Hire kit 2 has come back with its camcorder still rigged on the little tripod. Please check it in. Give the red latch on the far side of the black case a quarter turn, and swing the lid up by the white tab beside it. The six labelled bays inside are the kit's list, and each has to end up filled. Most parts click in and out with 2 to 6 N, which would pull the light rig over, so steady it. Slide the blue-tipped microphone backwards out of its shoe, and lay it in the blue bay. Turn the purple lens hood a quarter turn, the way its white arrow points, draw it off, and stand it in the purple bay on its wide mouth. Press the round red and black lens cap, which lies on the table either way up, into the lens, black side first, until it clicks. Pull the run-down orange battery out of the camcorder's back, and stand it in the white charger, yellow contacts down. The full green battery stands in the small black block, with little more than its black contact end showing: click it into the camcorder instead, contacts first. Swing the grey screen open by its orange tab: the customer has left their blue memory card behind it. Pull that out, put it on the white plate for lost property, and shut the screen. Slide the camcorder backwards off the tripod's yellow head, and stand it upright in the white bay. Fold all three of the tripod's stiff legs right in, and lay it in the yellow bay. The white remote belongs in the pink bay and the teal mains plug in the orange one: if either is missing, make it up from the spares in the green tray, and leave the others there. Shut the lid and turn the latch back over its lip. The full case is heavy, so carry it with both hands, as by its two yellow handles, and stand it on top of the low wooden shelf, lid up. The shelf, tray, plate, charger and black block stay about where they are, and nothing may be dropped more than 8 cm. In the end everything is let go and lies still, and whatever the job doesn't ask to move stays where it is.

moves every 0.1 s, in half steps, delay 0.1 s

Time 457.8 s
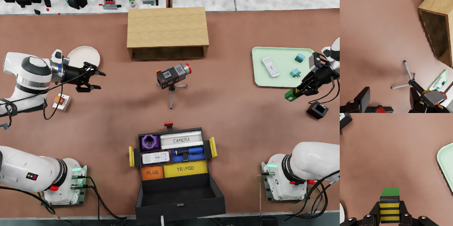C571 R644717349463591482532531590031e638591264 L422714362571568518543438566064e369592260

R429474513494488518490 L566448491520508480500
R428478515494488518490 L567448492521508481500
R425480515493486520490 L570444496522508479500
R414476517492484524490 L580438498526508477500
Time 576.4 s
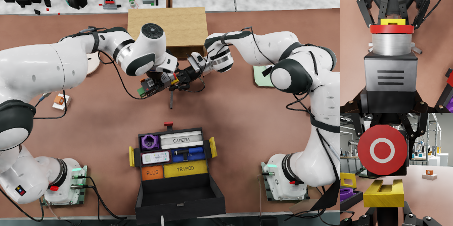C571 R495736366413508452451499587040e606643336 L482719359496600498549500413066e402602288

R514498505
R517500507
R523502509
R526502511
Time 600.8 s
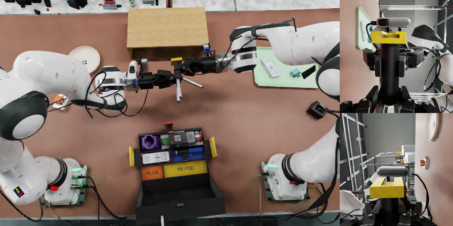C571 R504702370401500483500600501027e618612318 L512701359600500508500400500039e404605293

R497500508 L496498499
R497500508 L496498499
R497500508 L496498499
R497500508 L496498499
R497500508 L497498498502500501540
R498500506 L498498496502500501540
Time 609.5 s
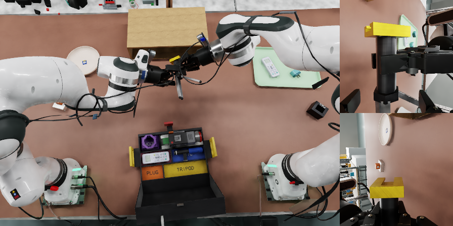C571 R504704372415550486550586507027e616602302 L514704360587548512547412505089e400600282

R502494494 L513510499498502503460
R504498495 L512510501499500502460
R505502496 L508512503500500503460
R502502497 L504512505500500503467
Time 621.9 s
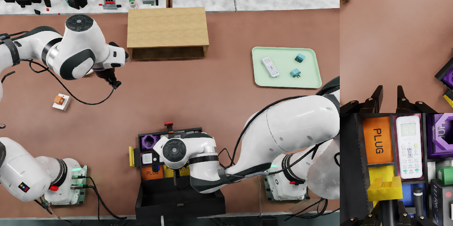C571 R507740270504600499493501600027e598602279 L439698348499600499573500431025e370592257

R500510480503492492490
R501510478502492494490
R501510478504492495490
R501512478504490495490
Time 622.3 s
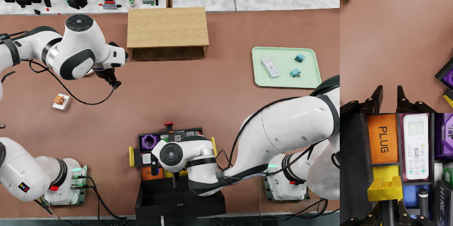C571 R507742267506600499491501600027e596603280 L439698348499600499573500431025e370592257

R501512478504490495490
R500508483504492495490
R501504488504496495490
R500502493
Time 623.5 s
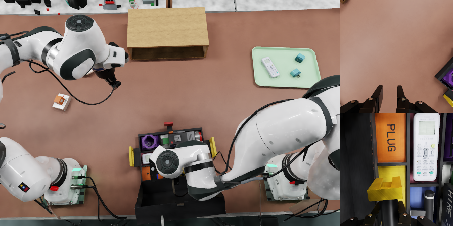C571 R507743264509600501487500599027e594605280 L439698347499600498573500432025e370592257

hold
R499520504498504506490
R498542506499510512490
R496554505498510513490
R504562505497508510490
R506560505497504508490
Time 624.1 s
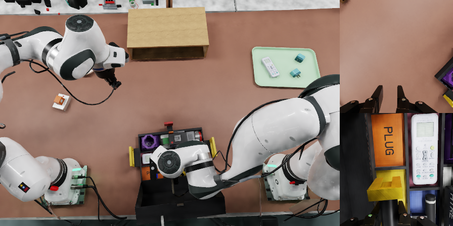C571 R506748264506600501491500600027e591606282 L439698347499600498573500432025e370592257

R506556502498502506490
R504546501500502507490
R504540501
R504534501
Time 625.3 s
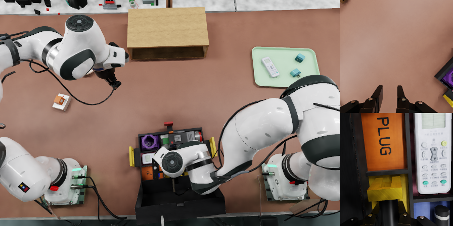C571 R506760265504600500492500600027e585611284 L439698347499600498573499432025e370592257

R507500500500500503508
R509500501500500500508
R509498501
R508496503
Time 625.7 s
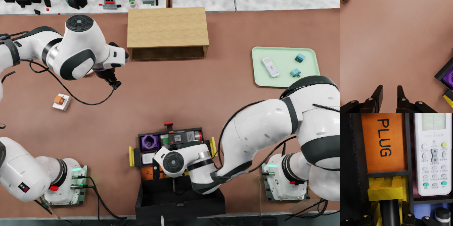C571 R506760264503600500492500600037e585611284 L439698347499600499573499432025e370592257

R506496502
R505494504
R503494502
R503494502
R503494502
R503496502
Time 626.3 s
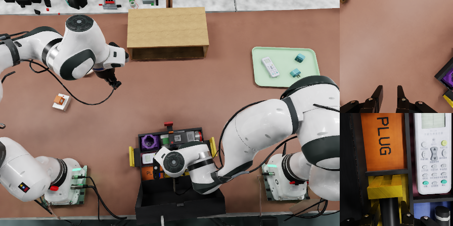C571 R506760265503600500492500600035e586611284 L439698347499600499573499432025e370592257

hold
R503478500
R501460498
R501426498
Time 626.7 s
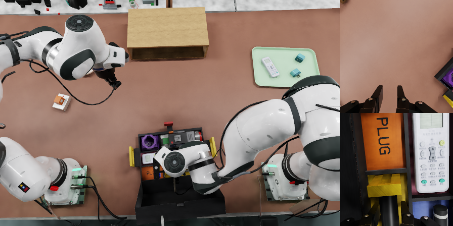C571 R506759265503600501492499600035e587610283 L439698347499600499573499432025e370592257

R504400498
R507370497
R510352500
R511352498
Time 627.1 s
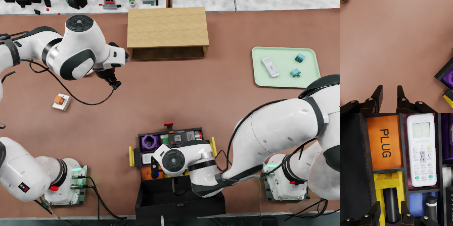C571 R505745265503600500494500600035e594604280 L439698347499600499573499432025e370592257

R513358499
R511404498
R508448496
R504484495497494498526
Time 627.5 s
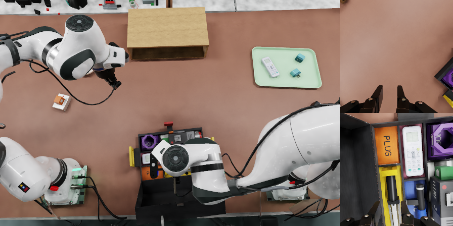C571 R506726265502600502494498600035e606597273 L439698347499600499573499432025e370592257

R502502494495494496526
R500506493492496497526
R496502492494496498513
R495502494494496498500
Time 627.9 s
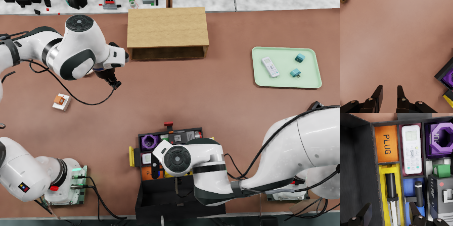C571 R507725266502600503493498600061e608596272 L439698347499600499573499432025e370592257

R495502494
R495502494
R493502493
R492502494
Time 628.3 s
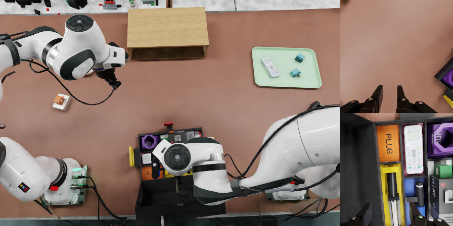C571 R507725265503600501491499600061e608596272 L439698347499600499573499432025e370592257

R492502497
R491500499
R493500500
R496498499
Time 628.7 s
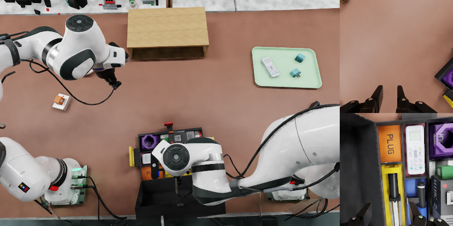C571 R507725265503600500491500600061e607597272 L439698347499600499573499432025e370592257

R499500502
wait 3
R502500518500502500500e502500501
R500502562500508500500e502500511
R501504632500518500500e503502527
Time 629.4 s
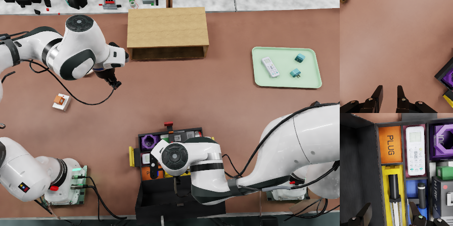C571 R506725265503600500492500600061e607597273 L439698347499600499573499432025e370592257

R513508711497528500500e506504546
R537512788496538502500e512506565
R533510721496528502500e509506553
R563514752496534502500e514508562
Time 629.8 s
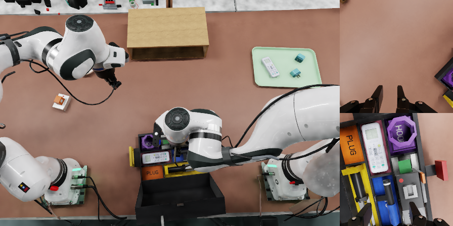C571 R510726296504600499506501600061e608597279 L439698347499600499573499432025e370592257

R604516784496542505500e523510571
R586512720496532505500e520506551
R642516768498540506500e533508563
R705518790500548507500e547510571
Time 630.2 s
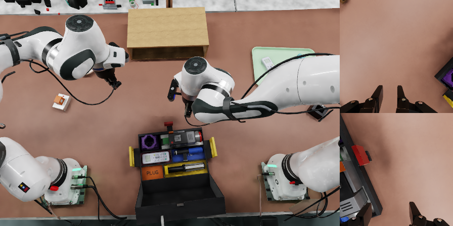C571 R528728341503600496526503596061e613598290 L439698347499600499573499432025e370592257

R663514718501538506500e539508552
R732516739503544507500e556510560
R651514646503530507500e536508538
R728514666504538505500e554508541
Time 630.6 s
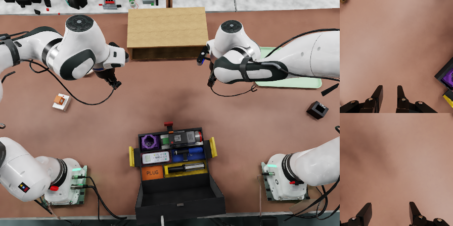C571 R557730374502600496545503589061e619599297 L439698347499600499573499432025e370592257

R806516671505546504500e571508541
R751512634505536504500e558508532
R808514620506542505500e573508533
R692510569505528504500e546506521
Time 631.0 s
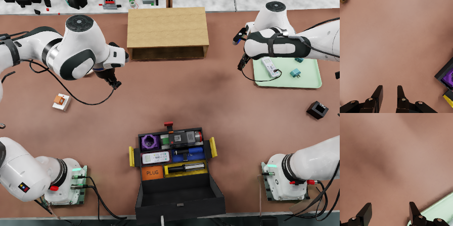C571 R599731396500600496562503578061e629600303 L439698347499600499573499432025e370592257

R741510555506532502500e557506516
R784510534507536500500e568508512
R725506524507528500500e551506507
R746508504507530500500e558506505
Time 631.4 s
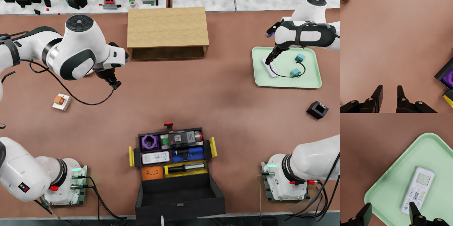C571 R638733403500600496575503566061e638601305 L439698347499600499573499432025e370592257

R723508488507528500500e553506501
R700506482507526497500e547506499
R652504484507520497500e536504498
R582502495506512499500e519504501
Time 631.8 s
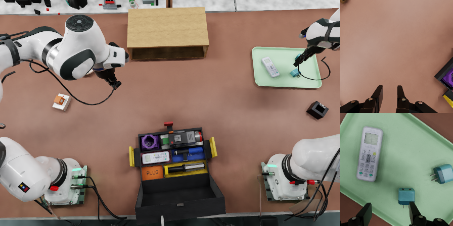C571 R674734400500600497584502555061e646602305 L439698347499600499573499432025e370592257

R527502507506504499500
R498500513
R494500515
R495500514
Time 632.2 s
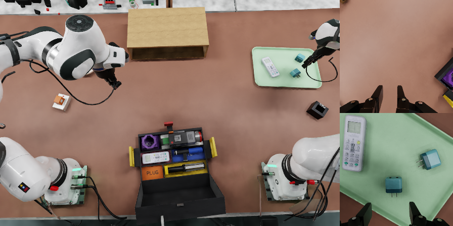C571 R681734398500600497586502552061e649602305 L439698347499600499573499432025e370592257

R498500513
R500502510
R501502506
hold
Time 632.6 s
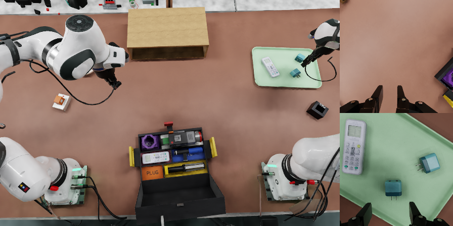C571 R680734400500600499585501552061e649602305 L439698347499600499573499432025e370592257

hold
hold
hold
hold
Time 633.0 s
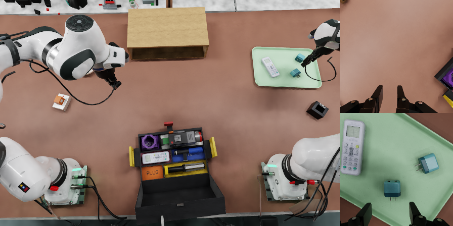C571 R681734400500600500586500552061e649602306 L439698347499600499573499432025e370592257

hold
R498524499
R498546499
R497568498
R496582495
R496586495
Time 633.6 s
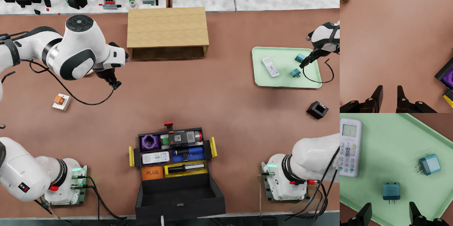C571 R681739400500600500586500552061e649604309 L439698347499600499573499432025e370592257

R496580495
R496556495
R495546496500498500500
R497536498
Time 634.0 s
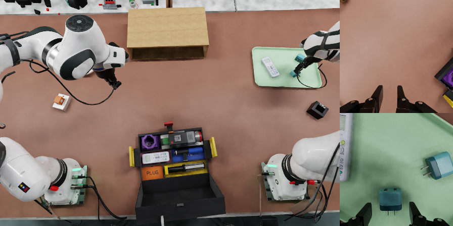C571 R681751400500600500585500552061e651609315 L439698347499600499573499432025e370592257

R497532498
R497524498
R498524499
R497520500
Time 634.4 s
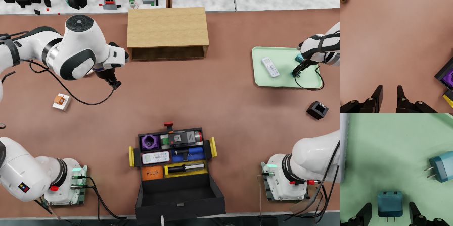C571 R681756400500600500585500552061e652611317 L439698347499600499573499432025e370592257

R497520500
R497520500
R497520500
R497520500
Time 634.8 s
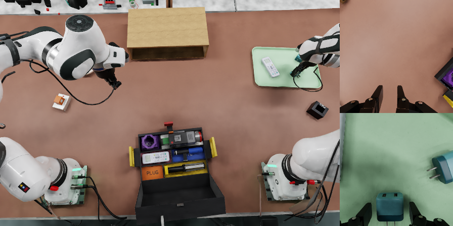C571 R681759399500600500585500552061e653612318 L439698347499600499573499432025e370592257

R498514503
R498510503
R498504503
R498500503
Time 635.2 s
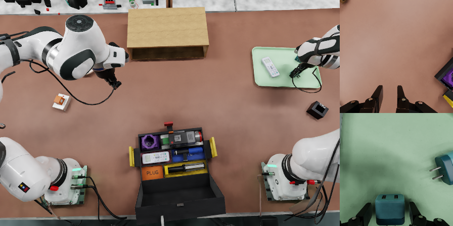C571 R680761399500600500585500552061e653613320 L439698347499600499573499432025e370592257

R498500506
R498500506
R498500503
R498500503
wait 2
R499500502500500500460
R499500502500500500460
R499500502499500502460
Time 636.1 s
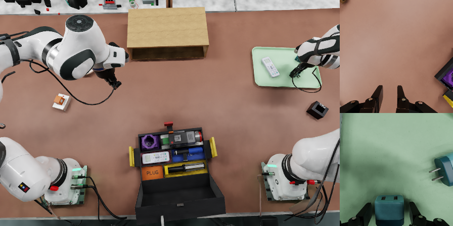C571 R680761400501600500585500553053e653613320 L439698347499600499573499432025e370592257

R498500499499500502460
R498500499499500502460
R498500499499500502460
R498500499499500502460
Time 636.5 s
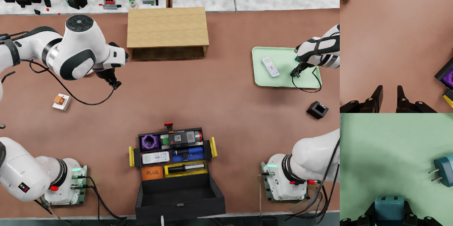C571 R680761400501600500585500553042e653613320 L439698347499600499573499432025e370592257

hold
hold
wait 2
R501482496
R501462496
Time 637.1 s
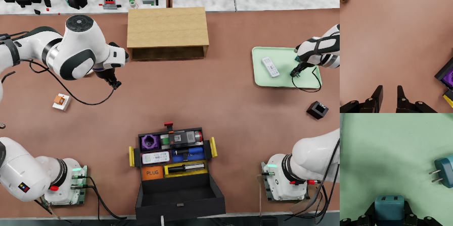C571 R680761400500600500585500553042e653613320 L439698347499600499573499432025e370592257

R501428498
R500396497
R499362494
R497338490
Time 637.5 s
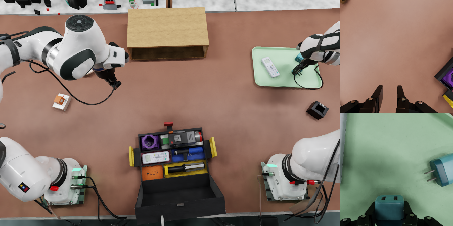C571 R681755401499600499585501553042e652611317 L439698347499600499573499432025e370592257

R498338486
R497348483
R497396483
R499440484
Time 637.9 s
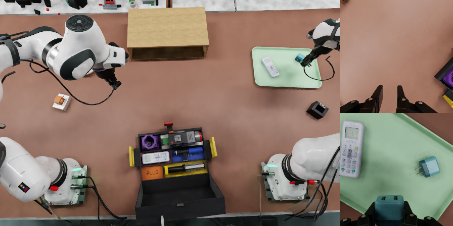C571 R680734402499600499585501553042e649604308 L439698347499600499573499432025e370592257

R501476486
R501492486
R501496486
R499494487
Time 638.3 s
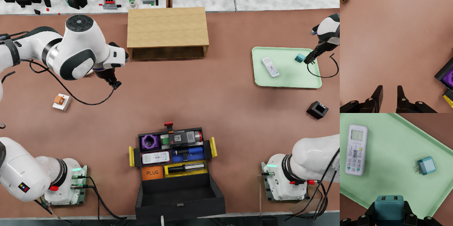C571 R680729401499600499585501553042e648602304 L439698347499600499573499432025e370592257

R499494487
R500492490
R500490493
R501492496
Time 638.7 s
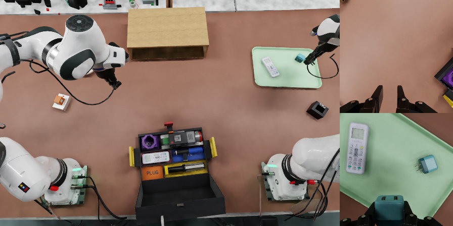C571 R680729400499600499585501553042e648601304 L439698347499600499573499432025e370592257

R501494498
hold
R503502502
R502504504
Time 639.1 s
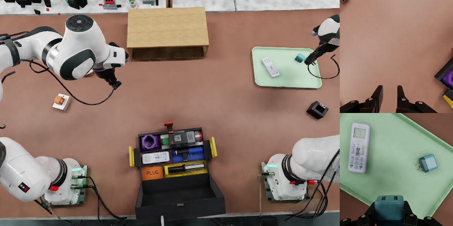C571 R680728399499600499585501553042e647600302 L439698347499600499573499432025e370592257

R504504505
R504504505
R502504504
R502504504
R503504502
R503504502
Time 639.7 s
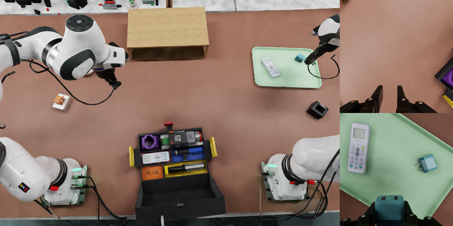C571 R680728399499600500585501553042e647600302 L439698347499600499573499432025e370592257

R498504503e499502504
R484504508e495502506
R463504518501502498490e491502509
R434504527e483504513
R403504536498506499490e474504516
R375504540498508499490e467506518
R351504543498508499490e460508521
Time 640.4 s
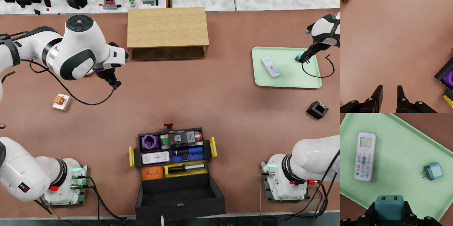C571 R671728403500600500585500552042e645600303 L439698347499600499573499432025e370592257

R331504543498508499490e456508523
R312504542498510499490e450510525
R294504536498512499490e442512525
R275504528498512499490e438514524
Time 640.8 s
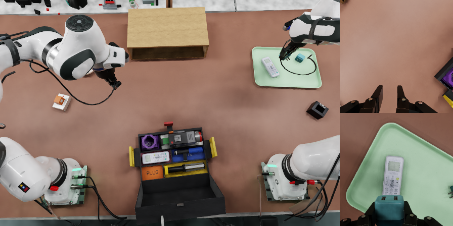C571 R641728407500600500588500548042e637601304 L439698347499600499573499432025e370592257

R259506516498512499490e432516523
R246506500498512499490e426518521
R236506480498514499490e421518514
R228506460498514499490e417518509
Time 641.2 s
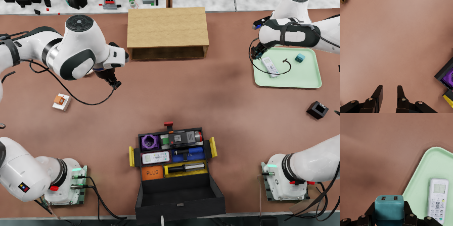C571 R602728406500600501590500543042e626601304 L439698347499600498573499432025e370592257

R224504435498514499490e413518501
R223504412498516496490e411520493
R309504437498512496490e437516499
R314504420498512496490e436518493
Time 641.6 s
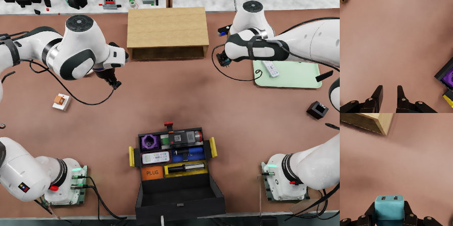C571 R566728394499600501592500538042e616602302 L439698347499600498573499432025e370592257

R313504397497512498490e433518487
R285504360497514498490e424518475
R333502387497510498490e438516480
R329502365496510495490e435518473
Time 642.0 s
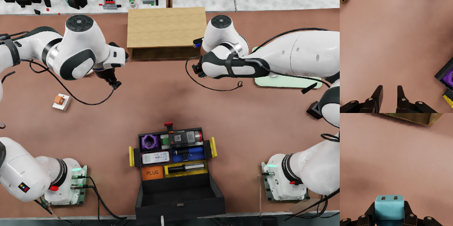C571 R537729377499600502594501533042e608603298 L439698347499600498573499432025e370592257

R335502349496512495490e436518466
R325502315496516495490e430520457
R320504282498514496490e428520446
R374504340498510496490e446518461
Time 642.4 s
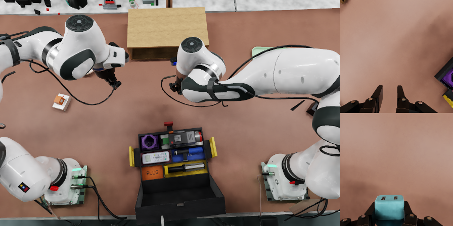C571 R512729351499600501596501528042e600604292 L439698347499600498573499432025e370592257

R389504339498510496490e450518459
R403502337499512494490e454518457
R400502310499514494490e451518448
R403502282499512494490e453518439
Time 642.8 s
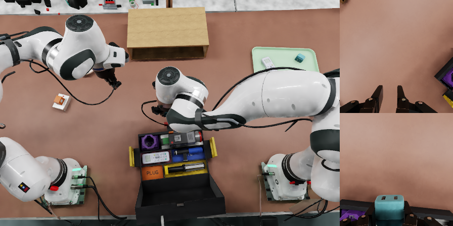C571 R494729323498600501597502524042e594605284 L439698347499600498573499432025e370592257

R415502279499512494490e455518436
R434502294499510494490e462518440
R450502319499510494490e468518445
R463502343499510494490e471516452
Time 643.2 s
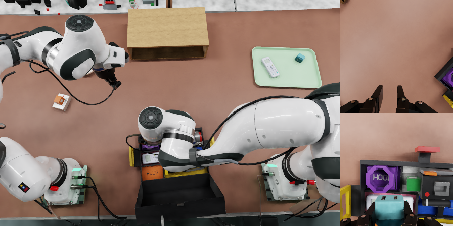C571 R483729289498600500598502519042e590606274 L439698347499600498573499432025e370592257

R473502367501510496490e476516458
R479502392502508494490e479516465
R484502417502506494490e480514473
R486502448502506494490e481514482
